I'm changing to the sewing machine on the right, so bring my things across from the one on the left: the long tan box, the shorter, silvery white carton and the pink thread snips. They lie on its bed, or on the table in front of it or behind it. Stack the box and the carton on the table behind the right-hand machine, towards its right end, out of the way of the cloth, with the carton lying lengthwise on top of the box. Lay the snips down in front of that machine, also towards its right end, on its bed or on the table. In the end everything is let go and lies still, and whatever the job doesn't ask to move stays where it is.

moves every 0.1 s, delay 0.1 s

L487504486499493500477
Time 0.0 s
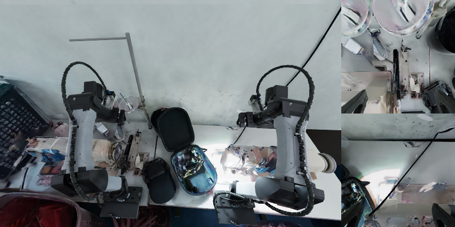C549 R592634348501590544600501495094 L429634356505590544600497494093

L474507471498485500477
L459511452498476501487
L453511441499470501500
L452514434498467502500
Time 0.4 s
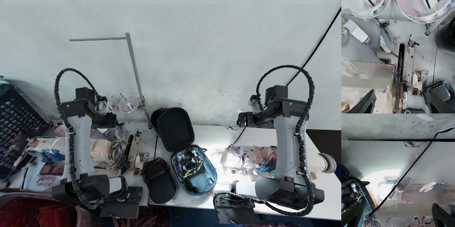C549 R592634348501590544600501495094 L418637344496590543599497515070

L452517434496466502500
L454521435495465502500
L455523435495465502500
L459524439495468503500
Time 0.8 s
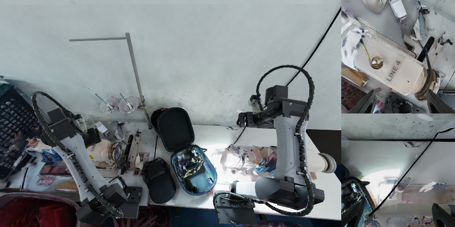C549 R592634348501590544600501495094 L404642324479591536585499552070

L461524445496471504500
L463526458497476504500
L463529466498478505500
L460537473499478505500
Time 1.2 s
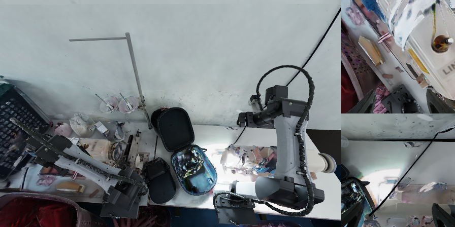C549 R592634348501590544600501495094 L392652305468592520560503580070

L456543476500476506500
L452550480500475507500
L449553484500473508500
L451553490499475509500
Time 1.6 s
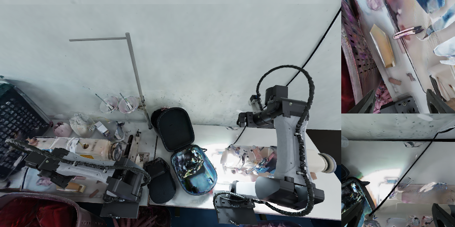C549 R592634348501590544600501495094 L383669297465593511540505591070

L453551494499477510500
L459542497498482510500
L464532500498486511500
L472515501499491510500
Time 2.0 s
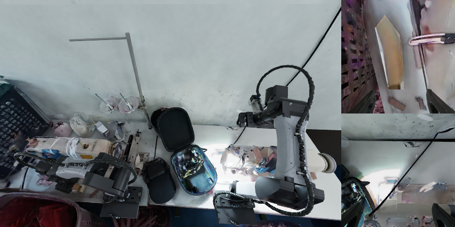C549 R592634348501590544600501495094 L374689295464593500522508597070

L480504500500494508500
L487497499500496507500
L492497499500497504500
L496499498499497502500
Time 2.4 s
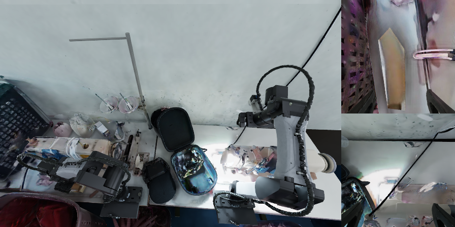C549 R592634348501590544600501495094 L368691295458591498516510598070

L499500498
hold
hold
L494513495498497501495
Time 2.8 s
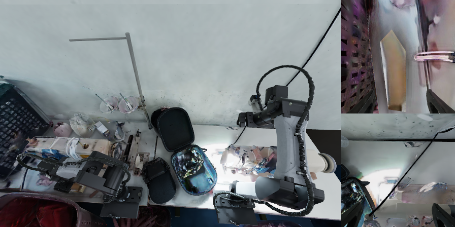C549 R592634348501590544600501495094 L368691295458591497515510598070

L488525491497495501495
L489533491497495500492
L489531493497496501494
L488521495499496504500
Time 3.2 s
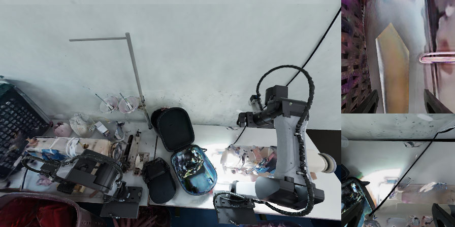C549 R592634348501590544600501495094 L367700294461592494514513598062

L487516496500497505500
L490508497500497504500
L493503497500498503500
L495500497500498502500
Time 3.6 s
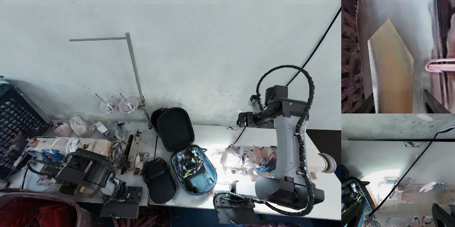C549 R592634348501590544600501495094 L364705293459591493512513598061

L497500496
L499501496499498500495
L499501496499498500495
L499501496499498500490
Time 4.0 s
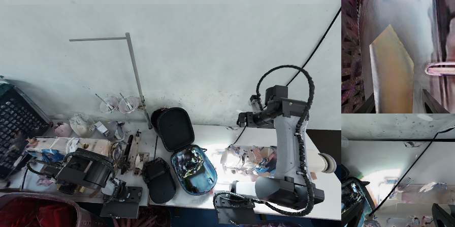C549 R592634348501590544600501495094 L364705293458590493512514598056

L499501496500498500490
L499501496500498500490
L499501497500498500490
L500502497500499500490
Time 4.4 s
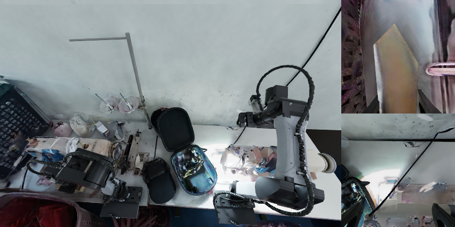C549 R592634348501590544600501495094 L364705293458590492512514598041

L500502497500499500490
L500502497500499500490
L500502497500499500490
L500502497500499500495
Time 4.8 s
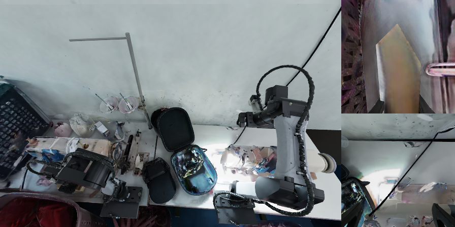C549 R592634348501590544600501495094 L364705293457590492511514598035

L501502498500499500495
L501502499499499499495
L502502499499500499505
L502502499
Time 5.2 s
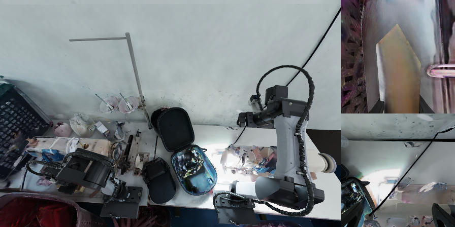C549 R592634348501590544600501495094 L363705293457590492511514598034

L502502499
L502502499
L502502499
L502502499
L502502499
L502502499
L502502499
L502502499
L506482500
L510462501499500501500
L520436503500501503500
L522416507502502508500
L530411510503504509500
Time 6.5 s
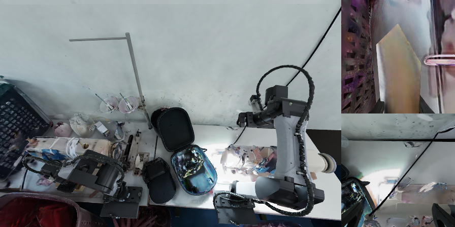C549 R592634348501590544600501495094 L367694293455589492511515598032

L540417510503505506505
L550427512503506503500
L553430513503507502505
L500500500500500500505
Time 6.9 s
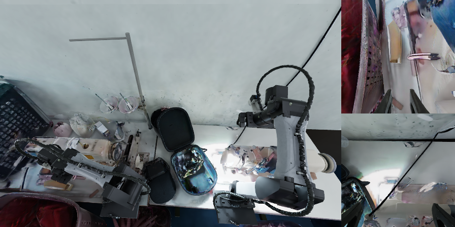C549 R592634348501590544600501495094 L375666299443582500518513598025

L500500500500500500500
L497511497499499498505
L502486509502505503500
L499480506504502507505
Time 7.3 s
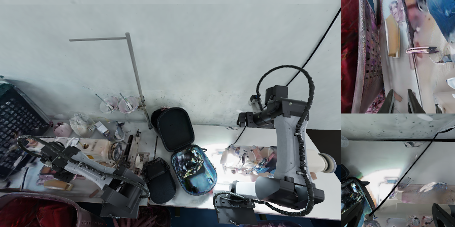C549 R592634348501590544600501495094 L377668299447585498518514597019

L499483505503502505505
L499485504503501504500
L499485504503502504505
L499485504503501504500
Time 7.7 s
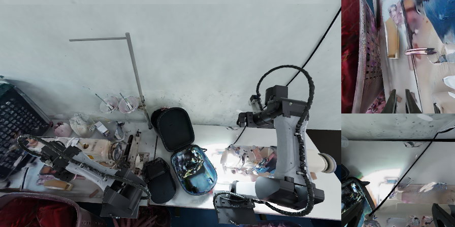C549 R592634348501590544600501495094 L377667299445584499519514597013

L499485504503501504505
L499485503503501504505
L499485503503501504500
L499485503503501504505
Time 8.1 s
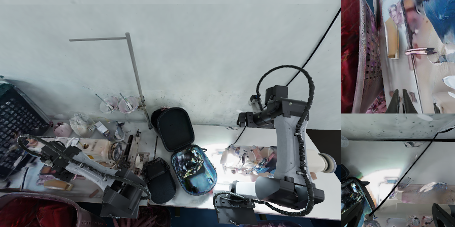C549 R592634348501590544600501495094 L377667299445584499519514597006

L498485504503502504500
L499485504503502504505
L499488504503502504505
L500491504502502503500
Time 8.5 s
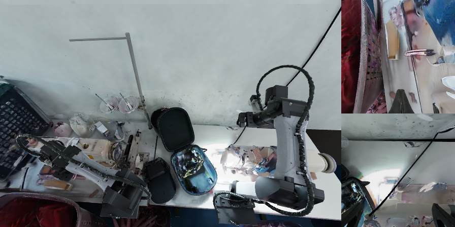C549 R592634348501590544600501495094 L377665300444583499519514597001

L500492503502501503505
L500492503502501502500
L500492503502501502500
L483497497501500502540
L467502491501499501540
L451508490500498501540
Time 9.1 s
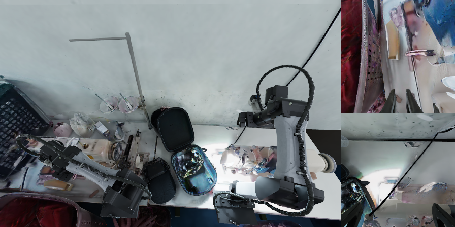C549 R592634348501590544600501495094 L376665298444583498517514598028

L442513496500500501521
L441514504501502504512
L442513507501502507500
L446514510501502509500
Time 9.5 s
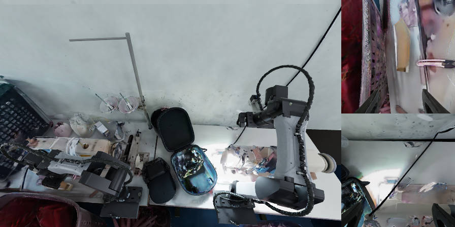C549 R592634348501590544600501495094 L362676294453588492514516598059

L450519512501502509500
L458521511500501508500
L466523510500501508500
L478513507500501507500
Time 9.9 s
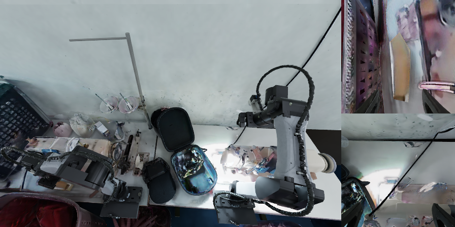C549 R592634348501590544600501495094 L350686296451587492514517598059

L487504504500500506500
L491496504501501505500
L493495504501501504500
L496497503501501503500
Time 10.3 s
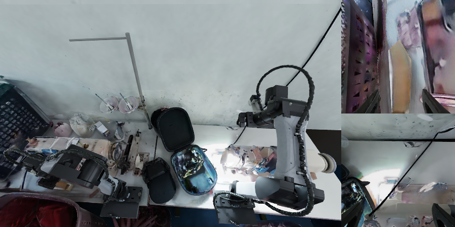C549 R592634348501590544600501495094 L346689296449585491513518597059

L497497503
L497498503
L498498503
L498498502
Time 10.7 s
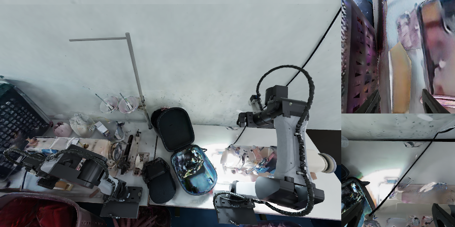C549 R592634348501590544600501495094 L346689296448585491513518598059

L498498502
L498498502
L498498503
L498498503
L498498502
L498498502
L498498502
L498498503
L498498503
L498498502
L499499502
L499499502
L499499502
L499499502
L499499502
L500499502
hold
